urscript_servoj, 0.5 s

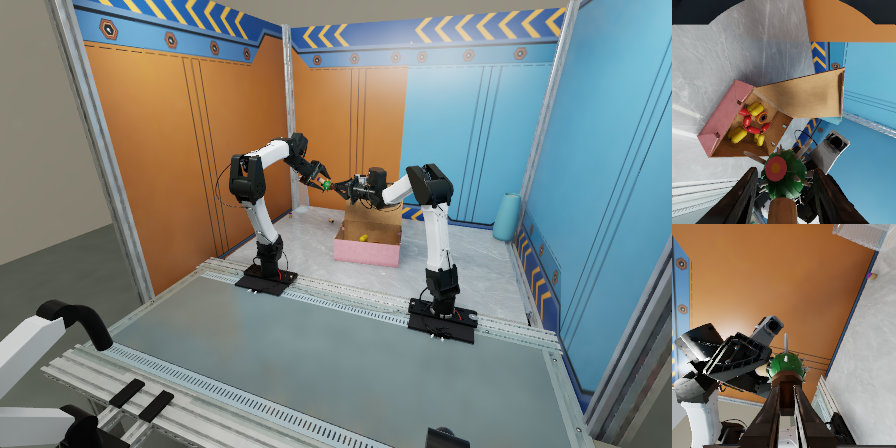R joints 47 107 70 39 -35 77, 301 157 280, 15 99 3, 25 -1 -97, 14. L joints -2 70 77 -57 33 -66, 300 207 290, 53 -55 -65, 56 -35 75, 52. Camera -828 -270 634, 86 33 -39, 36 -93 0
servoj([0.8127, 1.8734, 1.2289, 0.6837, -0.6060, 1.3507]) # right
rq_move(218) # right
servoj([-0.0299, 1.2138, 1.3370, -0.9958, 0.5698, -1.1601]) # left
rq_move(114) # left

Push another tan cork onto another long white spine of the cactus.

servoj([0.8010, 1.8753, 1.2320, 0.6473, -0.5822, 1.3573]) # right
rq_move(255) # right
servoj([0.1496, 1.2267, 1.5153, -1.2498, 0.6302, -0.9558]) # left
rq_move(135) # left
